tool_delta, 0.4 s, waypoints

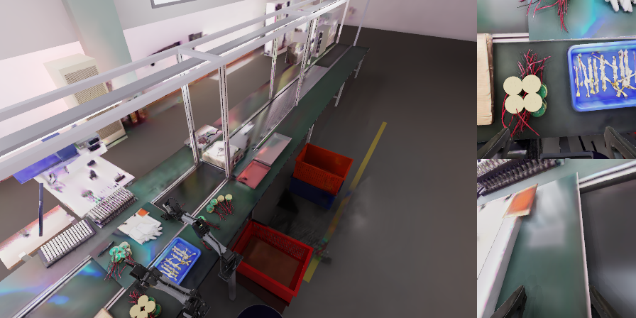R -645 1689 1118, -85 46 25, 43 35 83, 61. L -524 1395 485, -37 89 28, 57 -2 82, 93. Camera 1705, 0 68 74, 100 0 0

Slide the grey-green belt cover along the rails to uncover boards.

R507431505507501496499
